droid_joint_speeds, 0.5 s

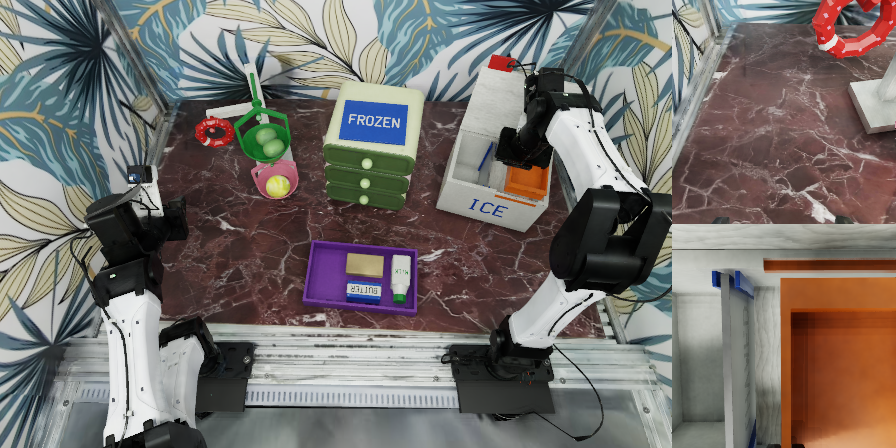R joints -5 100 89 -58 5 12, 401 -357 167, 32 -11 -94, -32 -95 1, 3. L joints 22 37 32 -24 14 8, 266 363 210, 87 8 -48, 8 -100 -2, 44. Camera -127 11 844, 48 3 -88, 1 -100 -2

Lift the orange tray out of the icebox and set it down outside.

[0.56, -0.83, -0.81, 0.08, 0.16, 0.42, 1.00, 0.00, 0.00, 0.00, 0.00, 0.00, 0.00, 0.49]
